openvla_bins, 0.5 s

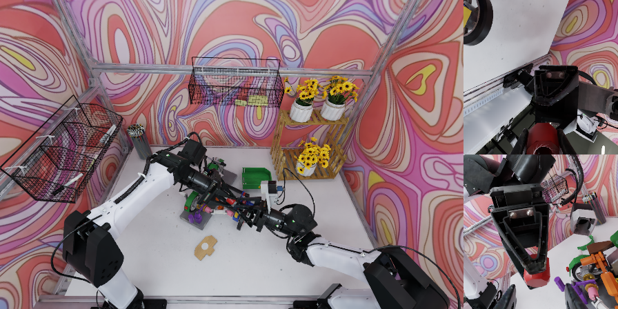R 23 159 649, -92 -36 13, 23 -24 94, 42. L -6 143 645, 83 51 22, 56 -76 -34, 24. Camera 818, 2 -70 -72

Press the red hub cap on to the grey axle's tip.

120 126 127 128 126 125 115 128 127 127 129 129 128 0
